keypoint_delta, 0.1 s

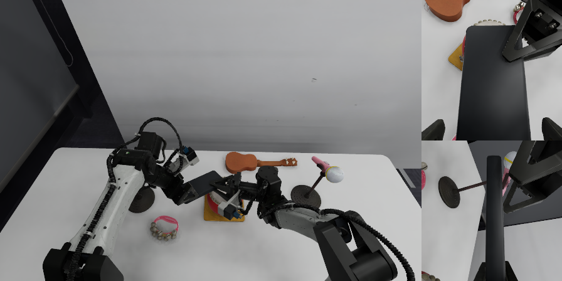R 7 643 380, -96 11 24, -4 -96 27, 15. L -78 615 361, 59 79 18, 55 -23 -80, 93. Camera 840, 0 74 67, 100 0 0

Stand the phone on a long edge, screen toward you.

R501498499498484503500512494 L477478480502504517479502511
